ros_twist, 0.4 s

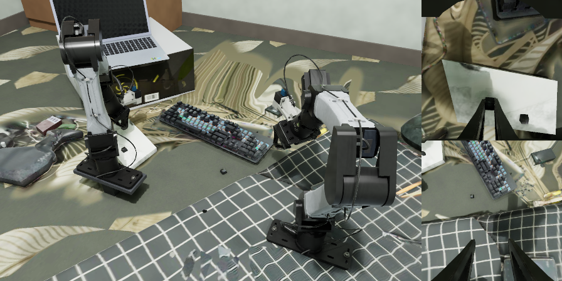R 203 -165 207, 33 42 -84, 79 -62 0, 55. L 235 421 57, 27 -11 -96, -31 -95 3, 16. Camera -584 -310 822, 71 33 -62, 42 -91 0

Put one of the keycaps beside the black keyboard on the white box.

right_twist: {linear: {x: 0.000, y: 0.000, z: 0.000}, angular: {x: 0.00, y: 0.00, z: 0.00}}
right_gripper: {position: 0.056}
left_twist: {linear: {x: 0.000, y: 0.000, z: -0.037}, angular: {x: -0.01, y: -0.01, z: 0.02}}
left_gripper: {position: 0.002}
